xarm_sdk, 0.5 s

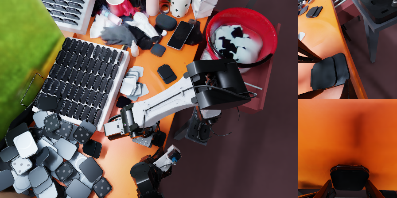R 170 -75 22, -24 1 -97, 1 -100 -2, 55. L 116 -38 14, 2 -80 -60, -90 25 -37, 0. Camera 146 7 770, 11 -28 -96, -93 -36 0
right.set_servo_cartesian([170.4, -75.3, 22.1, -179.0, 13.6, 1.0])
right.set_gripper_position(492)
left.set_servo_cartesian([116.2, -38.0, 14.1, -148.6, -45.3, -128.9])
left.set_gripper_position(0)

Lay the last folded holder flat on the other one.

right.set_servo_cartesian([166.5, -79.1, 28.2, -180.2, 15.4, 0.3])
right.set_gripper_position(708)
left.set_servo_cartesian([121.6, -52.1, 41.3, -139.7, -46.8, -136.1])
